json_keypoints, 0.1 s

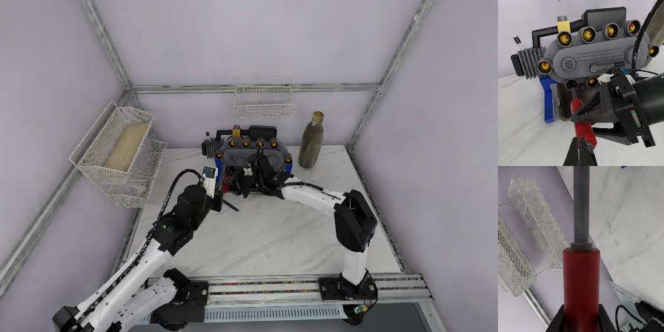R 337 141 212, 19 86 -47, -45 -35 -82, 24. L 284 161 289, 88 -29 -38, -32 -95 -2, 0. Camera -118 58 881, 64 -1 -77, -2 -100 0
{"right": {"points": [314.0, 37.2, 268.0, 347.1, 148.3, 230.0, 327.4, 133.0, 193.6]}, "left": {"points": [179.0, 195.4, 334.6, 281.1, 151.4, 288.4, 287.5, 170.4, 288.8]}}

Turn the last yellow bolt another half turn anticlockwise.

{"right": {"points": [321.2, 36.4, 262.1, 352.9, 141.6, 212.7, 344.2, 134.5, 196.2]}, "left": {"points": [177.3, 223.5, 320.0, 279.0, 175.3, 277.2, 286.0, 194.1, 277.4]}}
